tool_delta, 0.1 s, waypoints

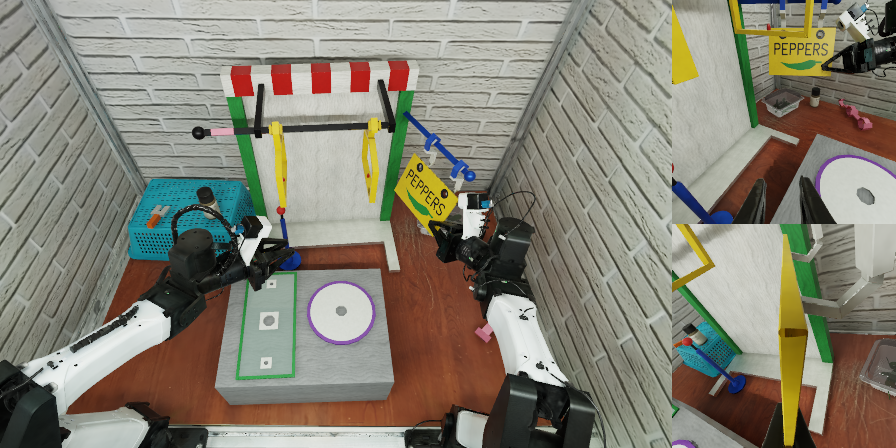R 222 637 506, -51 25 82, 84 34 42, 4. L -100 626 434, 84 17 52, 53 -1 -85, 23. Camera 903, 1 78 62, 100 -1 0

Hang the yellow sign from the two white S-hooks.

R499507500501500500496 L500500500500500501501
